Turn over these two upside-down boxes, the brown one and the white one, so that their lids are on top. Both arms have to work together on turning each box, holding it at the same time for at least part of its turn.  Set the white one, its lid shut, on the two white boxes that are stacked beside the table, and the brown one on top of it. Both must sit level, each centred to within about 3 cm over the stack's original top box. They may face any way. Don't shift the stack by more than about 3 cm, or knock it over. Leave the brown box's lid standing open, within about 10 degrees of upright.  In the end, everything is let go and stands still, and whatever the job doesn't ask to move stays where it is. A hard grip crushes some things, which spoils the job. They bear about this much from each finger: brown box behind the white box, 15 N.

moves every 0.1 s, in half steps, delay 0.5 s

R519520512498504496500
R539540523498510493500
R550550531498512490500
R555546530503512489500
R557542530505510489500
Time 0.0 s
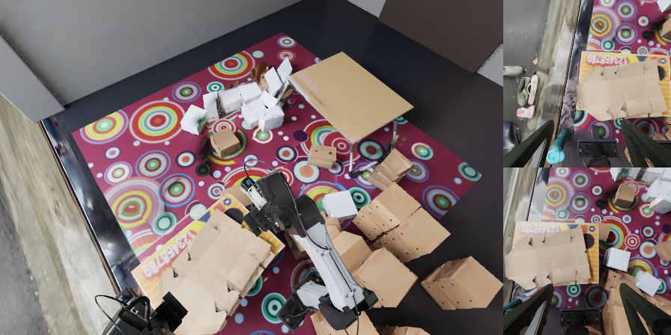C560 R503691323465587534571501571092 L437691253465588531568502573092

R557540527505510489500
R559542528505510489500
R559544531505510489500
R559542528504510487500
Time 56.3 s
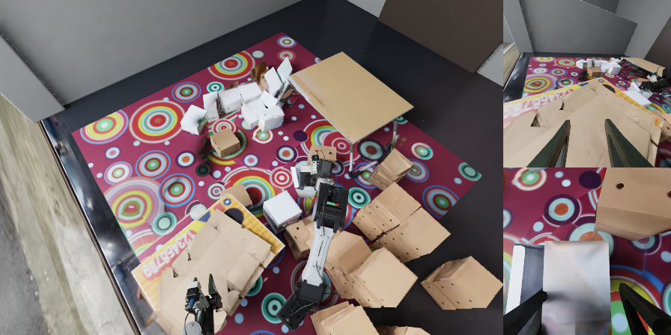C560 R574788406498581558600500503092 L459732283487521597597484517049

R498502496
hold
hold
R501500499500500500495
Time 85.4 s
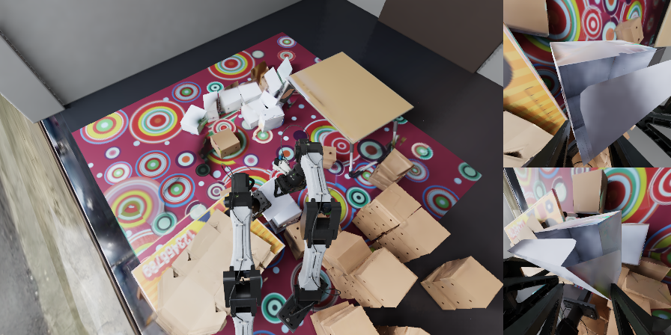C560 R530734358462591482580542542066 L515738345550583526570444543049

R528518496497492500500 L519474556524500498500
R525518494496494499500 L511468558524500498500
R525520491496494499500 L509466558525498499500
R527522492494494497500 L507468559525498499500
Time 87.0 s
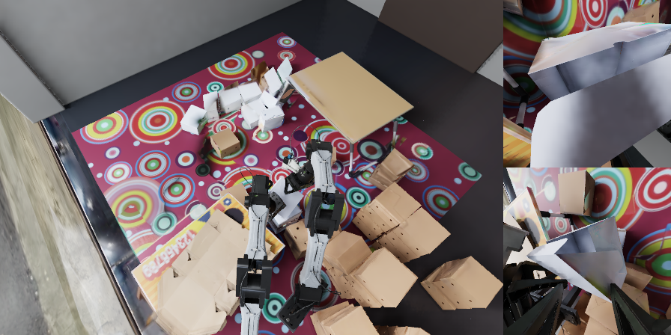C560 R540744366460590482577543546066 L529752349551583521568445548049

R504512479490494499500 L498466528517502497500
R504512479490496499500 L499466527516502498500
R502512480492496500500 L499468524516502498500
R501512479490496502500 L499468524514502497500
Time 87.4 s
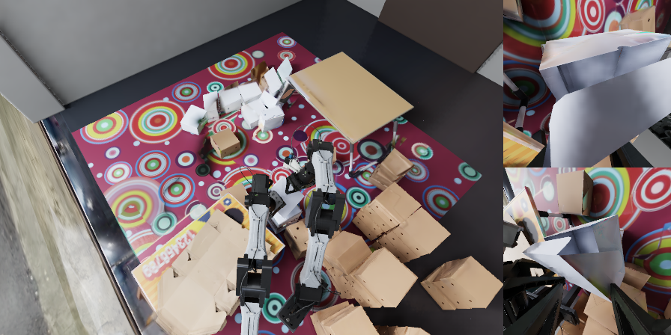C560 R542745366461591483578542547066 L529751351550583524569445547049

R501512479490496502500 L501470523514502497500
R501510479490496502500 L501470523514502497500
R499510480490496502500 L502474518511502497500
R498510482490496502500 L503478514511502497500
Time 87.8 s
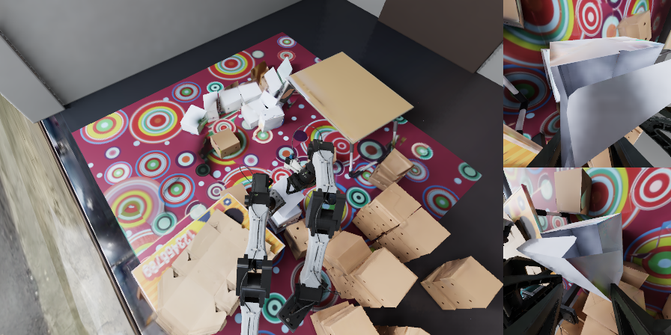C560 R542745366462591483578541547066 L529751352550583526569444546049

R497508483492498503500 L506478514510502495500
R495506485493498502500 L507480510508504497500
R494504483494498503500 L509482505506504497500
R494504483494498503500 L509480505507504496500
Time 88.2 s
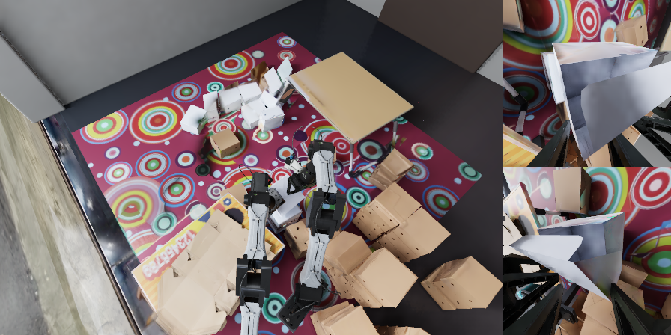C560 R543745366463591482578541547066 L528750353549582528569443545049

R494504483494498503500 L509482505506502497500
R493502487494498503500 L509482505506502497500
R493500487494498503500 L509482505506502497500
R493500487496498504500 L509482505504502496500
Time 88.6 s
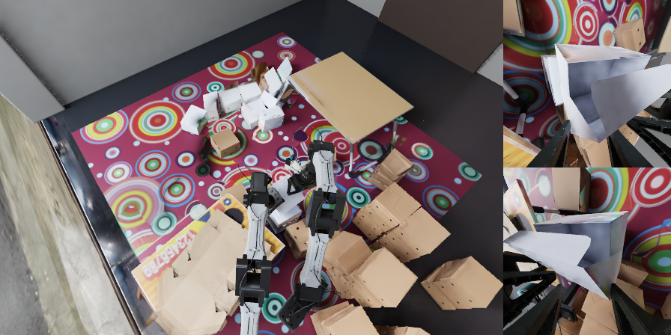C560 R543746365463591481578541547066 L527749354549582529569443544049

R493500487 L509482505506502497500
R493500487496498504500 L509482505506502497500
R491500489494498503500 L510482504504502496500
R491500489494498503500 L510482504504502496500
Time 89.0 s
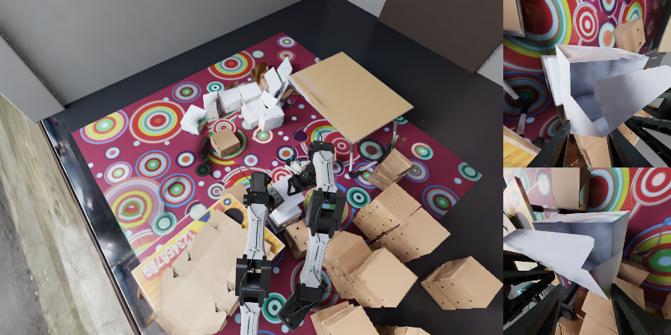C560 R544746365464591480578541547066 L527749355549582529569443544049

R491500489 L509482505506502497500
R491500489 L509482505506502497500
R493500490 L510482504504502496500
R491500492 L510482504504502496500
R495512485492498500500 L514490500501502493500
R498524482486498498500 L518498495495502490500
R502536477483500498500 L522506491493502487500
R505544474482500496500 L527514487488502486500
R502542477483500495500 L524522489487502485500
R497542483484500496500 L522528491484502485500
R491538492487500496500 L516532498487502485500
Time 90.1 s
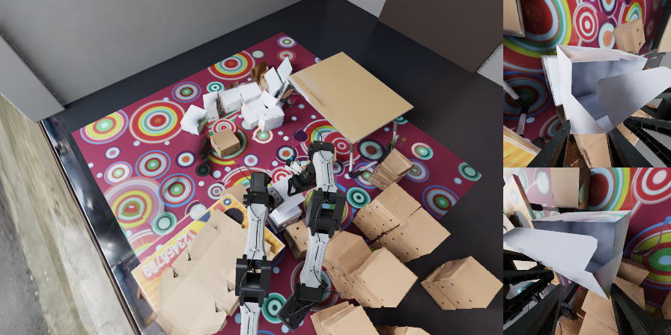C560 R544747364464591479578541546066 L527749355549582529569443544049

R486534498490500499500 L511528503490502488500
R480524501493500499500 L510524504491500489500
R480514503 L509518503493500490500
R476510508 L508520500493500490500
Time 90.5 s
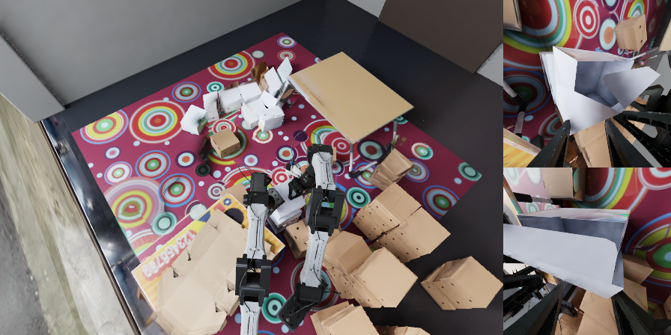C560 R546752362467590473579542544066 L528751354551582527568442546049

R475514509497498503500 L508524500491502492500
R473518511 L508530500490502493500
R473518508496498502500 L508532497490502493500
R475510504 L510530493490502493500
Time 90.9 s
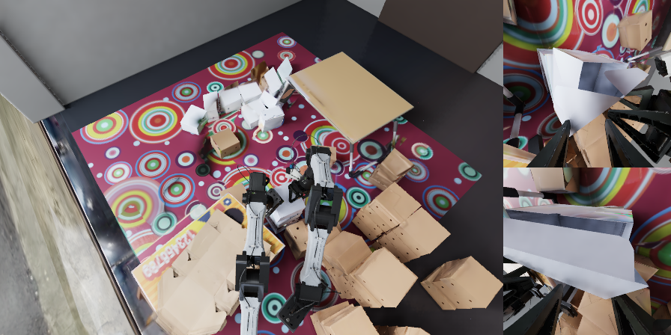C560 R547758362469590468581542541066 L528754355554581524566442547049

R475504504 L510526490491502495500
R476502502 L511524488491502495500
R479502502 L512524487490502496500
R477502503 L512524487490502496500
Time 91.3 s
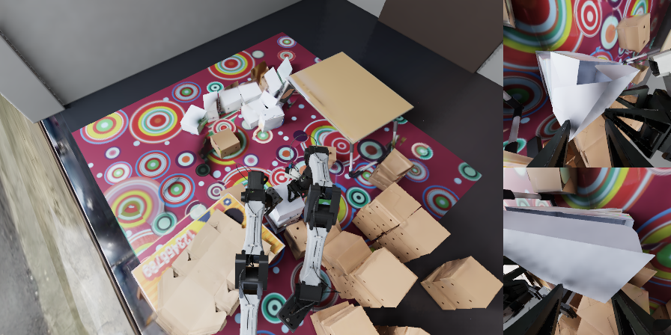C560 R546760363470590467581542541066 L528755357555580524565441548049

R477502503 L511524488491502495500
R477502501 L511524488491502495500
R477502501 L512524487490502496500
R477502501 L512524487490502496500
R477502501 L511524488491502495500
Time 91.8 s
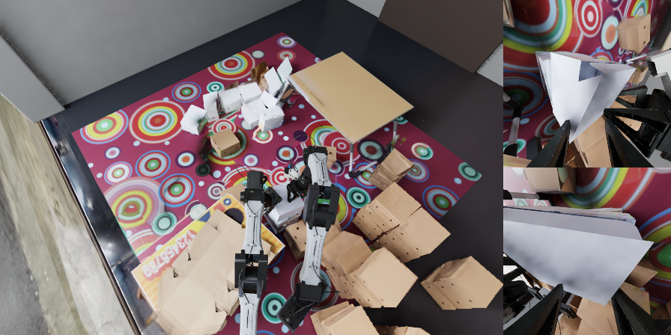C560 R546761363471590467582541540066 L527755357556579524564440548049

R477502501 L511524488491502495500
R477502501 L512524487490502496500
R477502501 L512524487490502496500
R486500506503498506500 L502522483491502495500
R496496513507498504500 L494518478493502496500
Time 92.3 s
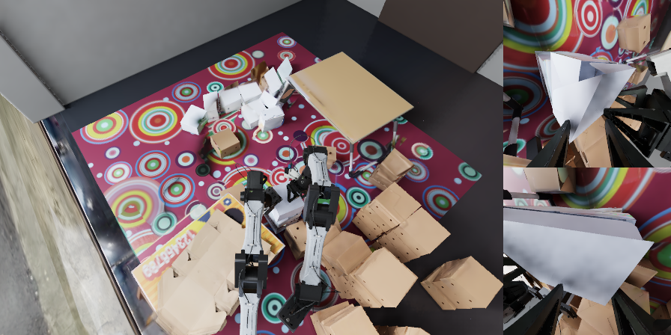C560 R546761363471590467582541540066 L527755357556579524564440548049

R500494517507498504500 L488516472490502496500
R506490520507498504500 L485508469491502497500
R510486521511498503500 L482492472494500500500
R515482519514498502500 L477484475494498503500
R518462519520498502500 L474462481
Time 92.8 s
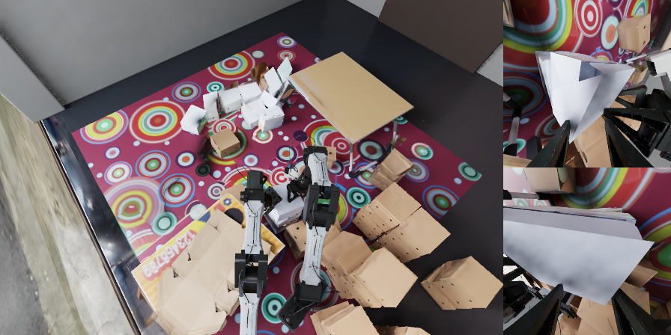C560 R546761363471590467582541540066 L527756357556579524564440548049

R520442519524500501500 L473444482500498506500
R526414519533500501500 L471418487507496510500
R532388519541500500500 L470392494516496512500
R540372519548500502500 L464380491520494516500
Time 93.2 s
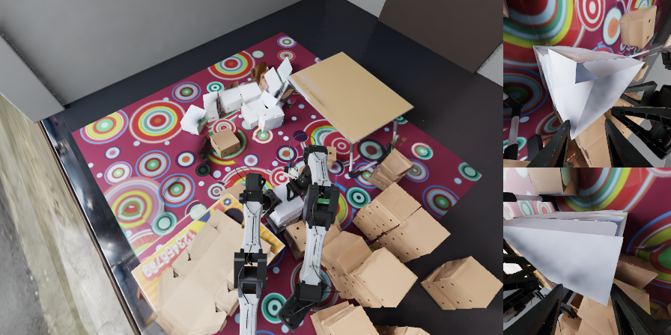C560 R545760364469589467581543540066 L528757355559578521563439548049

R549372518548498502500 L457382487522494521500
R554400518542498499500 L440402476520492525500
R560422518538498495500 L420426465518490528500
R561440520534500491500 L413462467511488529500
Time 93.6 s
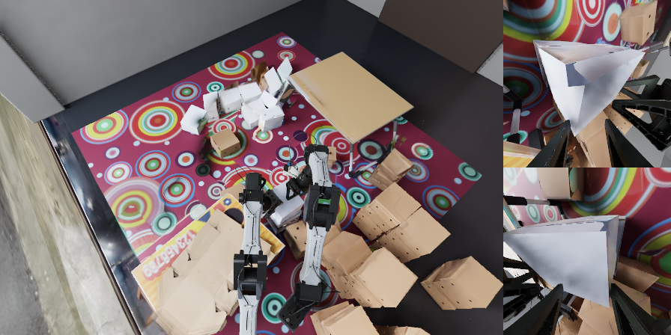C560 R544756365465589471578545543066 L528752353560578520563439548049

R564440522536500488500 L400482463509486531500
R566436524538500486500 L386494461511484532500
R566436524536500485500 L376496457509482531500
R561444520532500484500 L392498466506482528500
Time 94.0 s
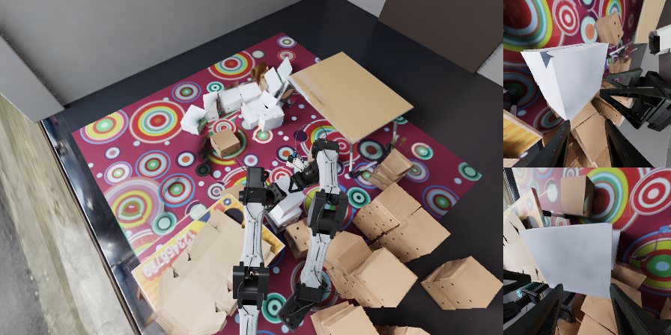C560 R544741366457589486575544550066 L529731352560574530565433536049

R569444526533500482500 L414508477499484524500
R574440529536500482500 L432524485494486521500
R579438533538502483500 L436534486491484519500
R577446526532502484500 L437534488491484519500
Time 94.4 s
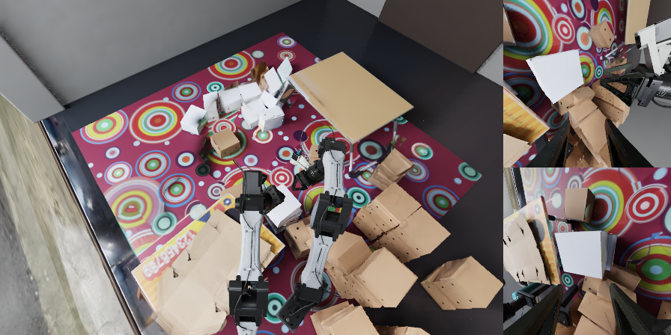C560 R547738367454588492573543553066 L524723347556574538569433528049

R570450522529502484500 L436534486489484517500
R566456521528502482500 L443522493492484517500
R563462518524502481500 L459512494495488514500
R563464518522502482500 L477506495497492511500
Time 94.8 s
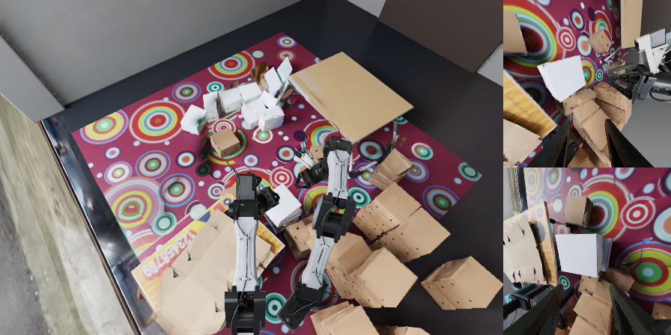C560 R550734369452588498572540557066 L520719345554573542571434524049

R566464518522502482500 L490502496499496507500
R563472512519502482500 L496502499
R557480510514504483500
R553486508511504483500
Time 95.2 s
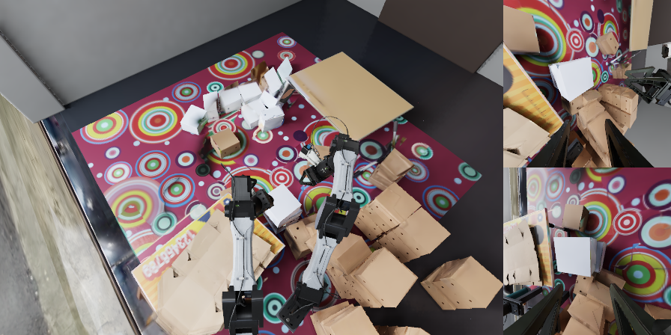C560 R553731372451587506571537560066 L514723344549577542572438530049

R551486507511504483500
R551490507509504481500
R553490506509504481500
R545492504507504481500
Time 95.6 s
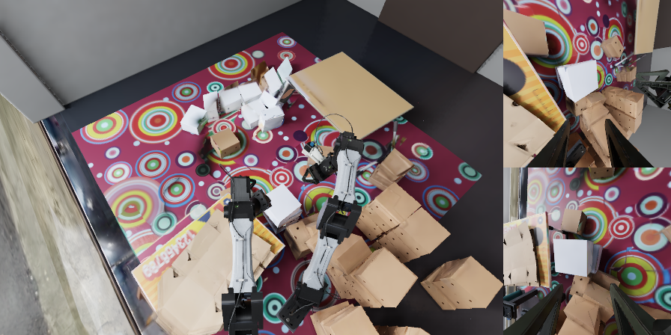C560 R555728374450586510571533562066 L511723343544579543574441532049

R534496502504502484500
R520496502503500489500
R510496501504500493500
R504498501
